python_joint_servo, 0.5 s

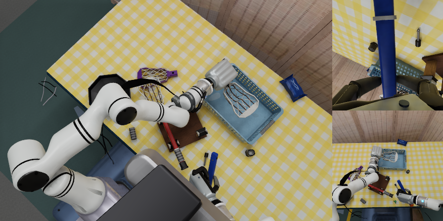R joints 88 -68 -52 -116 -89 77 -81, 308 -146 158, 71 -13 -69, -20 90 -38, 21, tips -10 79 127, -9 124 134, -15 89 80, -33 88 75, -52 93 72. L joints -101 -96 4 -55 159 -43 231, 613 44 158, 17 -8 -98, 97 -14 18, 24, tips -7 77 128, -5 125 136, 5 90 80, 22 91 75, 41 97 72. Camera 210 -18 1110, 17 16 -97, 67 -74 0
right.servo_j([1.531, -1.184, -0.916, -2.032, -1.561, 1.352, -1.414])
right.gripper.move(0.021)
right.move_thumb(-0.010, 0.079, 0.127)
right.move_index(-0.009, 0.124, 0.134)
right.move_middle(-0.015, 0.089, 0.080)
right.move_ring(-0.033, 0.088, 0.075)
right.move_little(-0.052, 0.093, 0.072)
left.servo_j([-1.767, -1.676, 0.072, -0.953, 2.775, -0.752, 4.030])
left.gripper.move(0.024)
left.move_thumb(-0.007, 0.077, 0.128)
left.move_index(-0.005, 0.125, 0.136)
left.move_middle(0.005, 0.090, 0.080)
left.move_ring(0.022, 0.091, 0.075)
left.move_little(0.041, 0.097, 0.072)

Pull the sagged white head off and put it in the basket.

right.gripper.move(0.000)
left.servo_j([-1.772, -1.744, 0.105, -0.905, 2.775, -0.773, 4.013])
left.gripper.move(0.000)
